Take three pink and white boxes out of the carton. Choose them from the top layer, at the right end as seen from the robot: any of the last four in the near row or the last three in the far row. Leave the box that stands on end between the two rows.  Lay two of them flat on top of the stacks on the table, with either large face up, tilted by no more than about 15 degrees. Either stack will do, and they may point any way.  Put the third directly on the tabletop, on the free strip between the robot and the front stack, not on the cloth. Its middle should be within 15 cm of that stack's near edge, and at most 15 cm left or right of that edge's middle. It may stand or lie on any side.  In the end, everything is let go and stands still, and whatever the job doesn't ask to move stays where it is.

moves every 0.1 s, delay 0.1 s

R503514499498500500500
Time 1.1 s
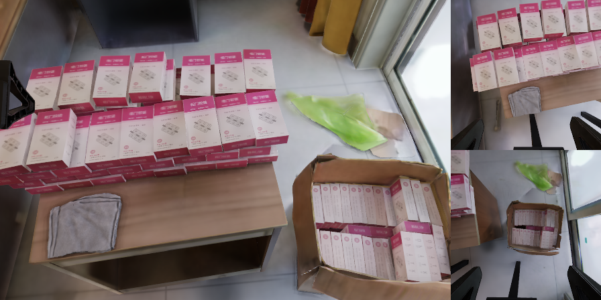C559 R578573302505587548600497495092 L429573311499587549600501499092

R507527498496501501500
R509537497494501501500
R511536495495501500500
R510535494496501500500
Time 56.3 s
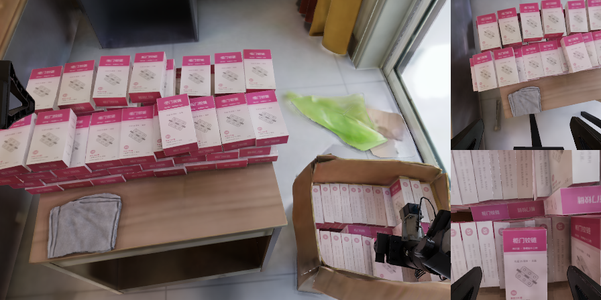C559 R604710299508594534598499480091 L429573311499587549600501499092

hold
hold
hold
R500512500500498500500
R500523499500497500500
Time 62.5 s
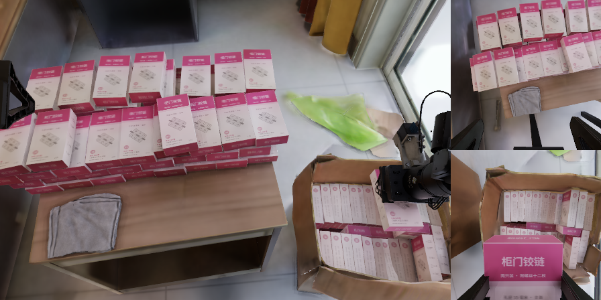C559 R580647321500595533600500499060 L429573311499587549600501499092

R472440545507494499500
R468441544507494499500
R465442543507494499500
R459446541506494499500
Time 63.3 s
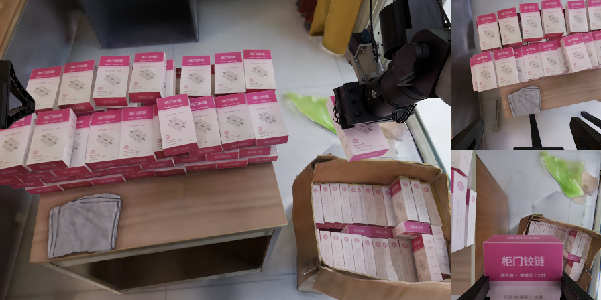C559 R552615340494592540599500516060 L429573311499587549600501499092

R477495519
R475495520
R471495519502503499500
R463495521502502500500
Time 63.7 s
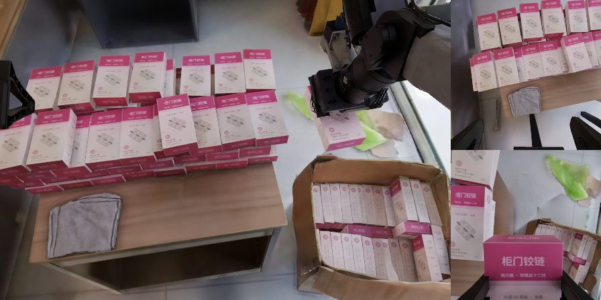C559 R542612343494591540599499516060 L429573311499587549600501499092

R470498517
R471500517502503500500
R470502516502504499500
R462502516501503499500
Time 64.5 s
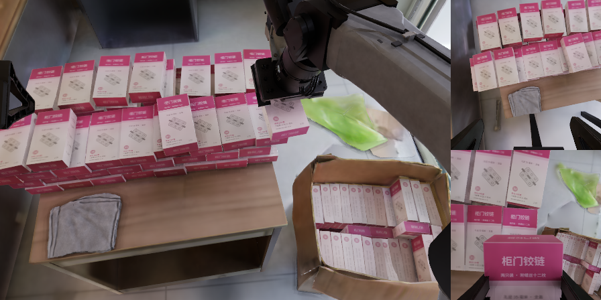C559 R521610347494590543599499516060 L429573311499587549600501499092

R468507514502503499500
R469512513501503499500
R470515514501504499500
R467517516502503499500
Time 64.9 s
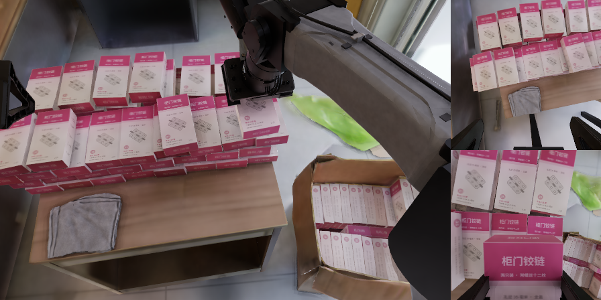C559 R507612348493590544599499516060 L429573311499587549600501499092

R477515512
R486519510498502498500
R494521511496503498500
R495524513496503498500
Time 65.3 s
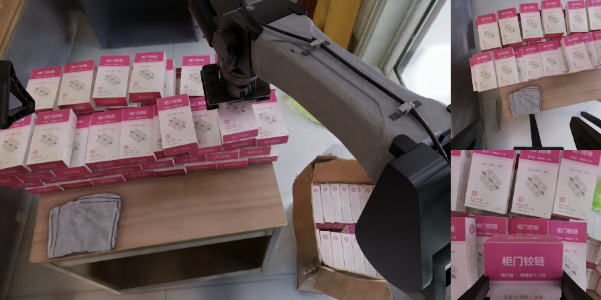C559 R502615348494591541599499516060 L429573311499587549600501499092

R495523511497502498500
R496521509497501499500
R497517508498501499500
R497516508498501499500
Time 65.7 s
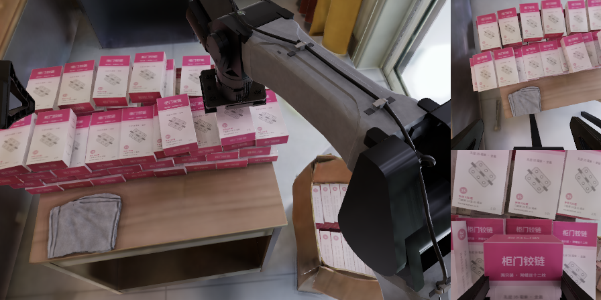C559 R502620349496592538599498515060 L429573311499587549600501499092

R497517508497501499500
R497515508
R497516508
R497516508498500500500
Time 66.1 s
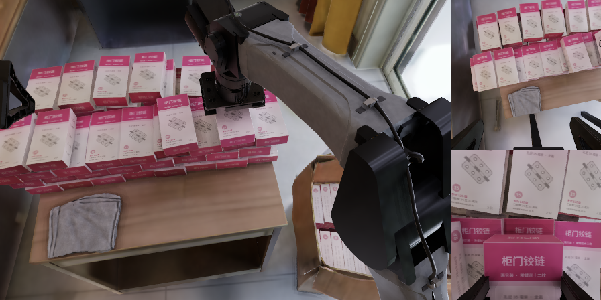C559 R502622349497593536599497514060 L429573311499587549600501499092

R497517507
R497516507
R497514507
R498513507
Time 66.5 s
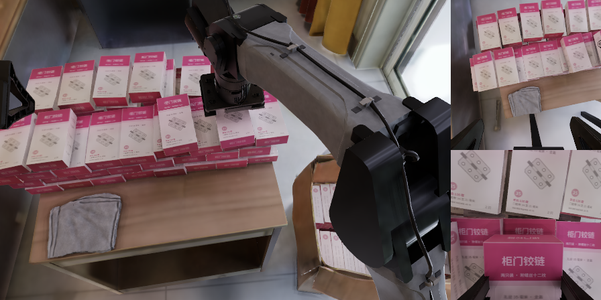C559 R501623349498594535599497514060 L429573311499587549600501499092

R498512507
R498512507
R497513507
R498510506
R499504505
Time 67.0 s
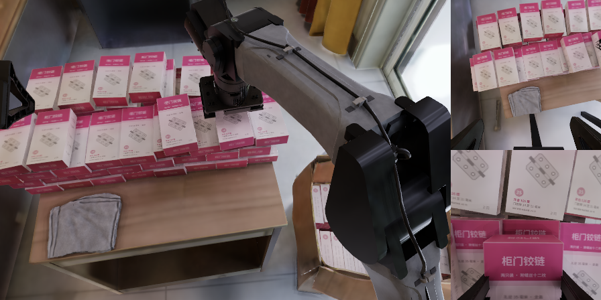C559 R501627350498594533599497515060 L429573311499587549600501499092

R499498505
R500498503
hold
hold
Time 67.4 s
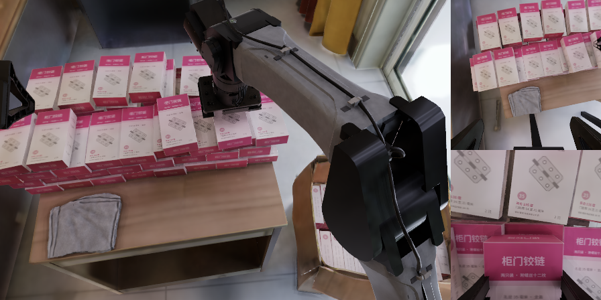C559 R500626351497594534599498515060 L429573311499587549600501499092

hold
R500502500
R500504500
R501504500499500500533
R501504499499500500533
R501504498498500499519
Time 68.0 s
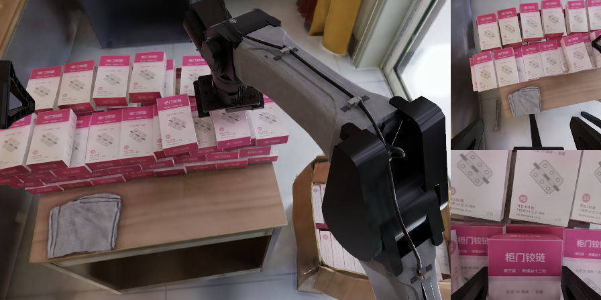C559 R500626351496594535599498515091 L429573311499587549600501499092

R502505498
R502505498
R502506496
R503495495500500499500
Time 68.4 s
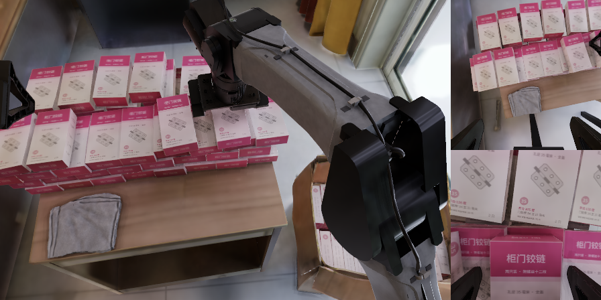C559 R500626351496594535599498515091 L429573311499587549600501499092

R502482496502500500500
R502468495506500501500
R502453494509500501500
R519443493511501502500
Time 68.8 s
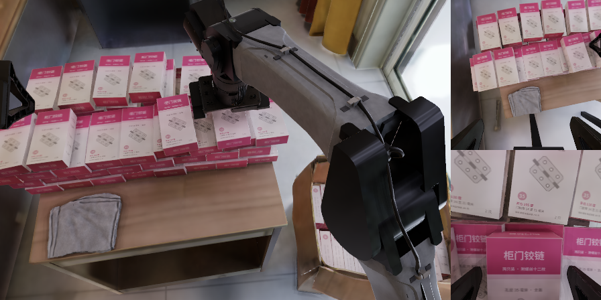C559 R500622350496593536599499515091 L429573311499587549600501499092

R535438490512502502500
R546454489509502500500
R553474492506503499500
R554492493502503498500
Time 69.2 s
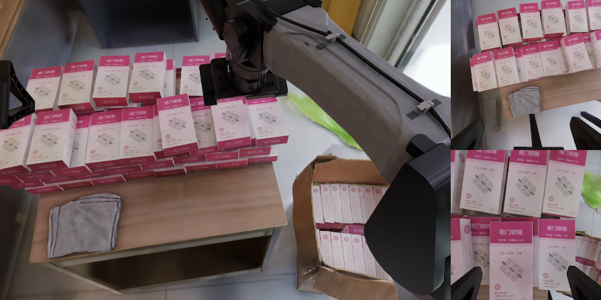C559 R513611348495590543599500511091 L429573311499587549600501499092

R540498491
R536496490
R536492489502499500500
R542491488502500500500
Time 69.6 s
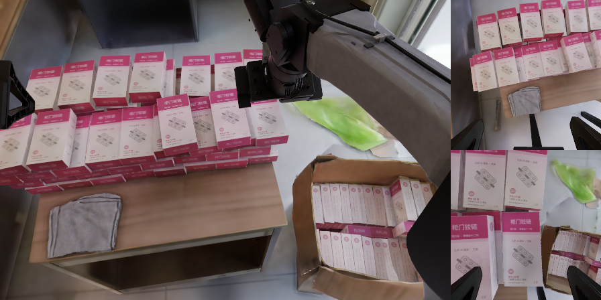C559 R525614346498591541600498508091 L429573311499587549600501499092

R535490491
R534494489
R534498487502499501500
R540501484501500501500
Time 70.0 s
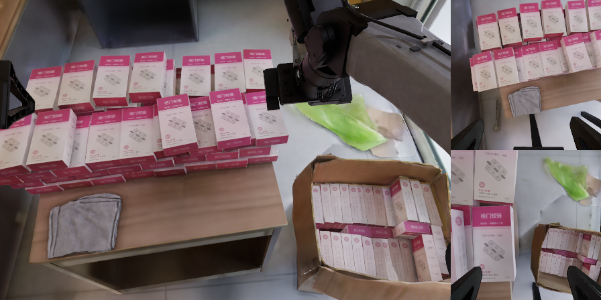C559 R536615345499591541600498506091 L429573311499587549600501499092

R532498487
R530500485501499500500
R530503484502499500500
R536506481
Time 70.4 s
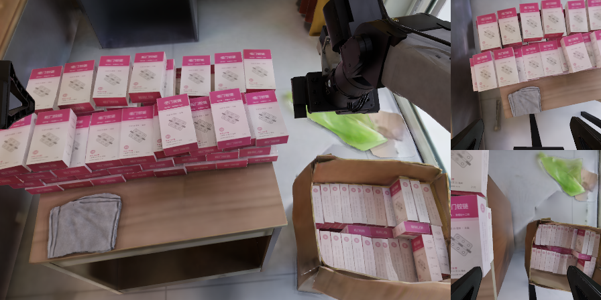C559 R549619342500591541600498503091 L429573311499587549600501499092

R530503484501499500500
R527505483499499500500
R527508482498499501500
R532513479497500501500
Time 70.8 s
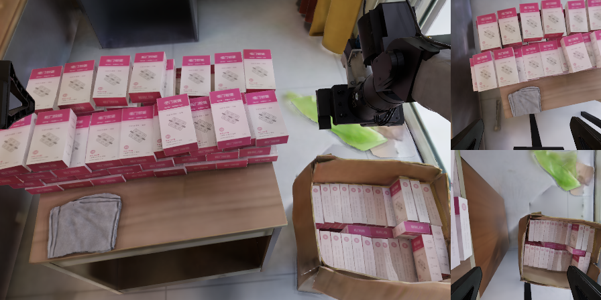C559 R559624338501593537600499501091 L429573311499587549600501499092

R525508482
R522509482498499500500
R522512480498499500500
R527516477497500500500
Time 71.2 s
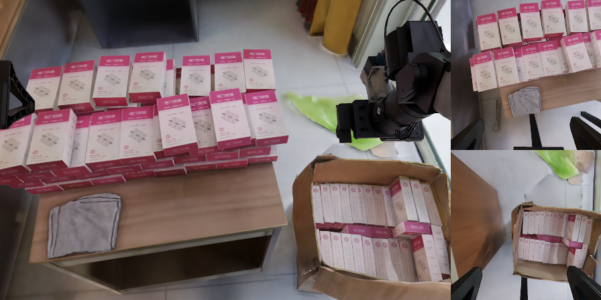C559 R566629334501595533600499499091 L429573311499587549600501499092

R522512480
R519513481498499501500
R519517480497499501500
R523523475495500501500
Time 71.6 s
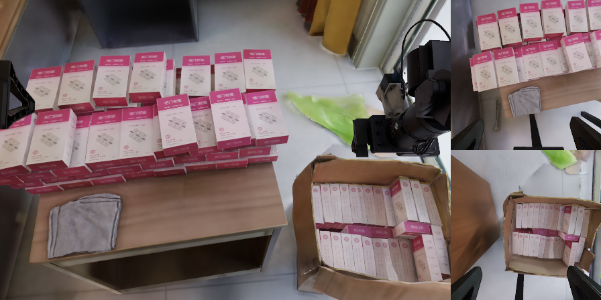C559 R575635329502596528600499497091 L429573311499587549600501499092

R517520479496499500500
R516524478496499501500
R517529476495499501500
R521535471492500501500
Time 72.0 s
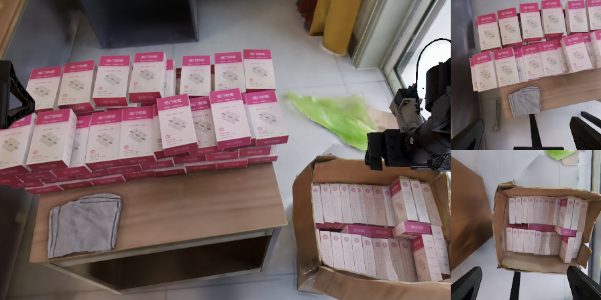C559 R583642323502597525600499494091 L429573311499587549600501499092

R515529475493500501500
R514529476493499501500
R517530476493499501500
R521535472492500501500
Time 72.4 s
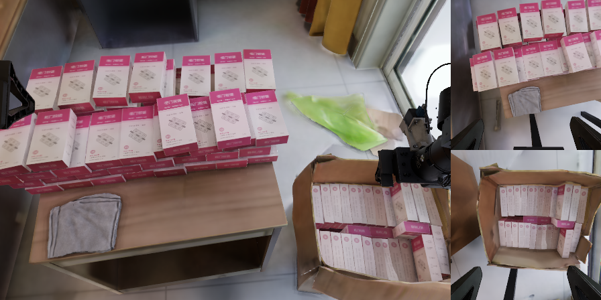C559 R589649319503598520600499492091 L429573311499587549600501499092

R515529474493500501500
R514528474493500501500
R516529475494500501500
R521534471492500501500
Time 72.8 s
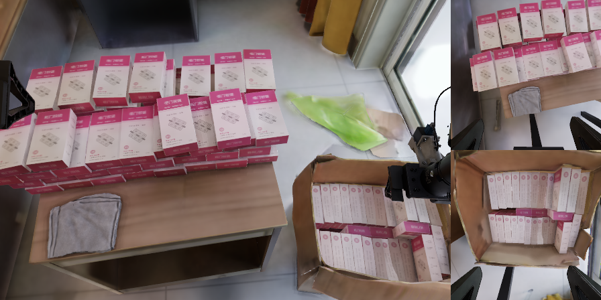C559 R596658313502599514599499489091 L429573311499587549600501499092

R515528473493499501500
R513529474493499500500
R515530475493499500500
R518536471491500500500
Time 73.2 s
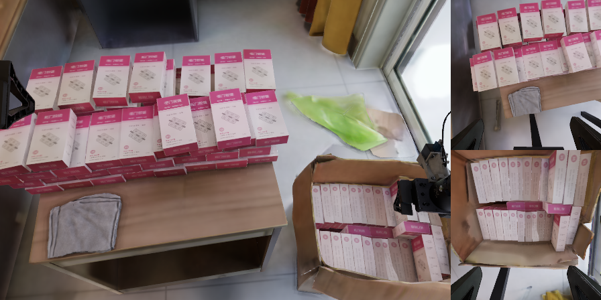C559 R602667308501600509599500488091 L429573311499587549600501499092

R514529473492500500500
R513529478494500499500
R514531481495499499500
R515538477493500500500
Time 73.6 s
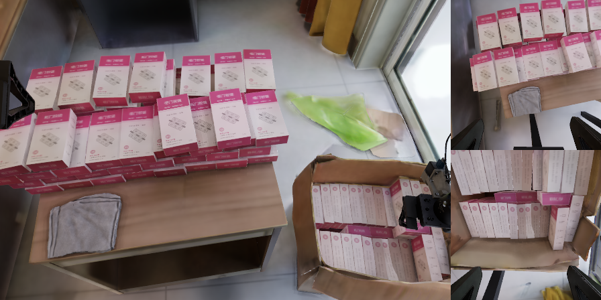C559 R607679302500600502599501485091 L429573311499587549600501499092

R511529480494499500500
R513528487497499498500
R514528493500498497500
R513532491
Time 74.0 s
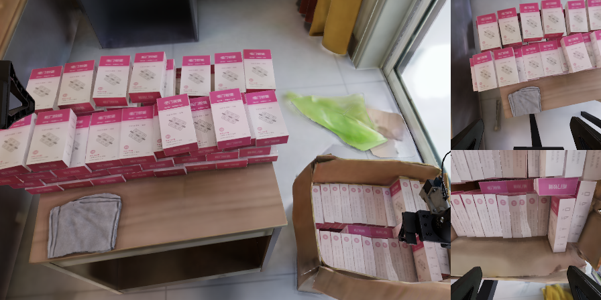C559 R611688299500600501599500485091 L429573311499587549600501499092

R508529487
R506517491
R506513494
R507512497
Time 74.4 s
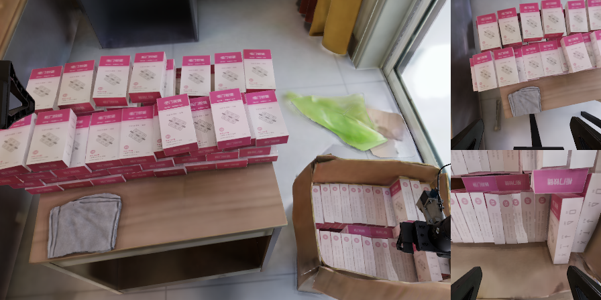C559 R612697296499600500599501485091 L429573311499587549600501499092

R506514495
R503512493
R503510494
R504509496
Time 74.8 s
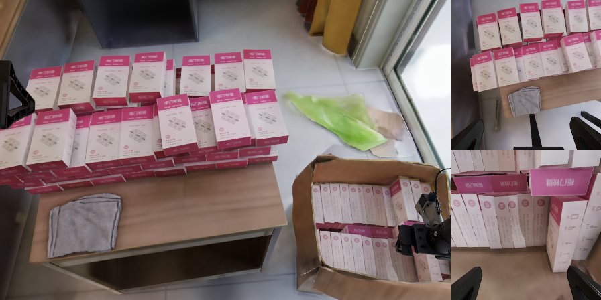C559 R613701296499600499599501485091 L429573311499587549600501499092

R505509496
R504509495
R504507495
R503504495
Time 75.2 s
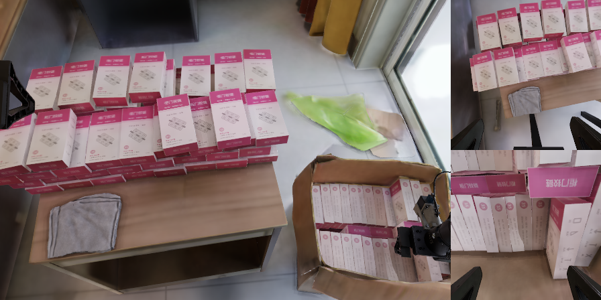C559 R613703295499600500599501485091 L429573311499587549600501499092

R503501496
R503500496
R503500496
R503500496
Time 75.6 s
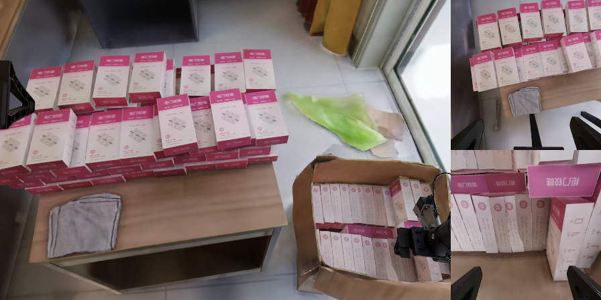C559 R614704295500600500599500486092 L429573311499587549600501499092

R502500496
R500500497
R499500497
R498500498
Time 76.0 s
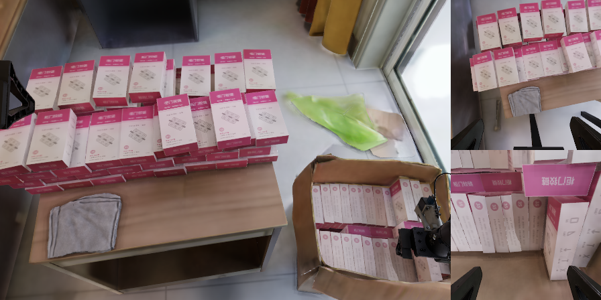C559 R614704295501600499599499486092 L429573311499587549600501499092

R498500498
R498500498
R498500498
R498500498
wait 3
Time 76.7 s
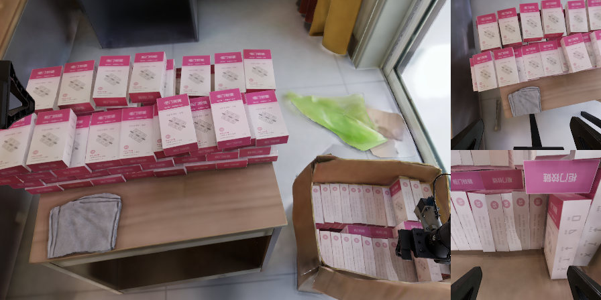C559 R614704295501600499599499486092 L429573311499587549600501499092

hold
R501509500500499500500
R502518499500497500500
R501524498
R501524499
R502515502
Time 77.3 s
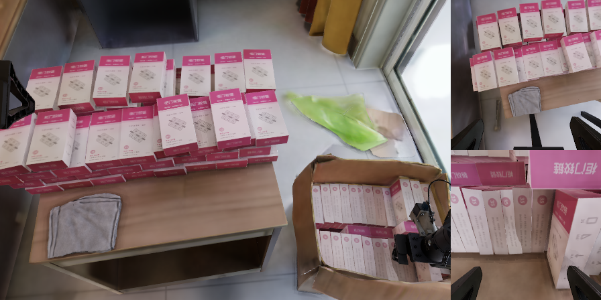C559 R613710292500600498599500488092 L429573311499587549600501499092

R502508502
R493506503
R485506503
R477505503
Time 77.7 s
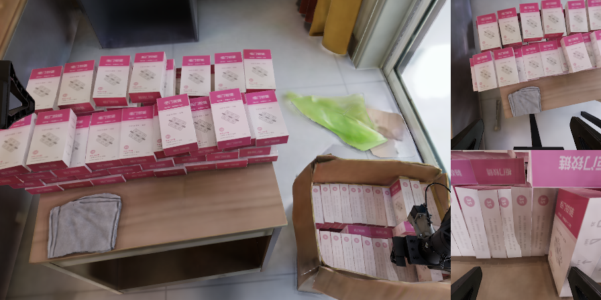C559 R613711293503600499599497488092 L429573311499587549600501499092

R469504504
R463504504500500503500
R459503505501501505500
R463502505501502506500
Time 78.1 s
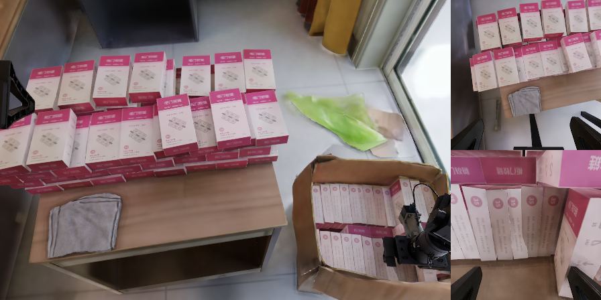C559 R606712293505600497599495491092 L429573311499587549600501499092

R471501506501503505500
R482499507502503503500
R487499506502502502500
R499495506505501502500
